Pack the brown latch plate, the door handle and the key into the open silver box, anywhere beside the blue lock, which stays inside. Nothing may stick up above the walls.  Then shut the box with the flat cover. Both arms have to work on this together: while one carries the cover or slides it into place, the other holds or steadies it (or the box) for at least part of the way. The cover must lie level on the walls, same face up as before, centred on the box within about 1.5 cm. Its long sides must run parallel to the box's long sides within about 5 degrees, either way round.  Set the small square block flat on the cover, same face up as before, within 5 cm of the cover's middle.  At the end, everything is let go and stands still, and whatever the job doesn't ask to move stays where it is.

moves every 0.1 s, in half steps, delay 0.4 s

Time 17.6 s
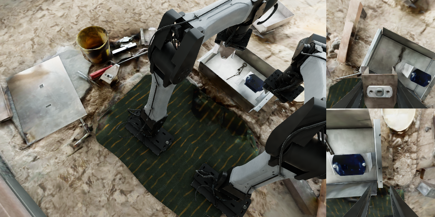C568 R601647324515599508564497424040 L564634373512593534592502462060

R493464508510496497500 L546570541494522502490
R496472508509496498500 L529582525491514502490
R498484507506496498500 L517588512490510503490
R499492508 L514572509491506502490
R500496507 L512572509492504503490
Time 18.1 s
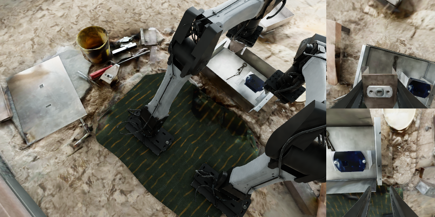C568 R600644323514598510566498425040 L578641384518594530583502444060

R502498506 L512568509494504502490
R502500503 L509568508493504500490
L508566507493504500490
L508560507493502500490
L508554507494502502490
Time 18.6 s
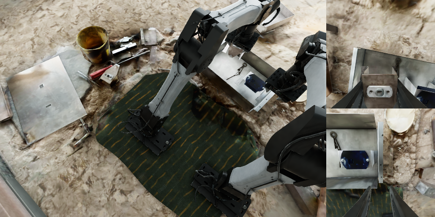C568 R600642324514598513567500426040 L579650384516595525582502442060

L508552507494502502490
L506550505494502502490
L506550505494502502490
L506546505
L504542505
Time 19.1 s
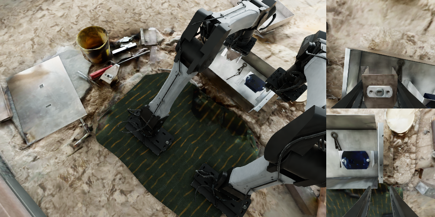C568 R600642324514598513567500426040 L579657384515596523581501442060

L504538505
L502534503
L502534503
L502534503
L502534503
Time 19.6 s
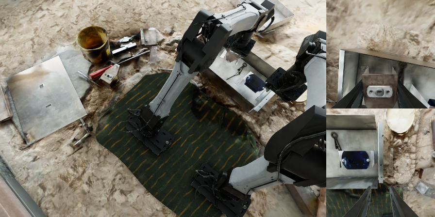C568 R600642324514598513567500426040 L580660384514597522581502442060

L501530502
L500520500
L500506500
L504498502
L503496500
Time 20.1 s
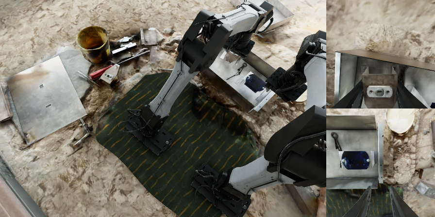C568 R600642324515598513567500426040 L580663385514597520581501441060

hold
hold
hold
hold
hold
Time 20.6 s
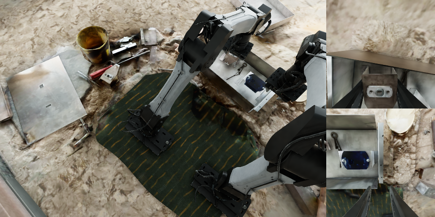C568 R600642324514598513567500426040 L580664385514597520581500441060

hold
hold
hold
L500496500500500500516
L500498500500500500516
L500496500500500500514
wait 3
L500454500506500495500
L501410502511500492500
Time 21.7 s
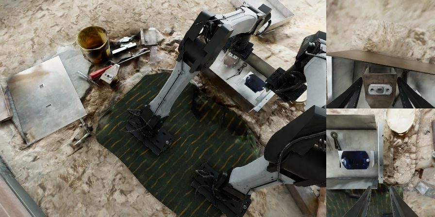C568 R600642324514598513567500426040 L580664385514597520581500441074

L490374497516496488500
L482344496521492484500
L452376486516480488495
L427422480508470494495
L411474475500464500500
L403504478496460505495
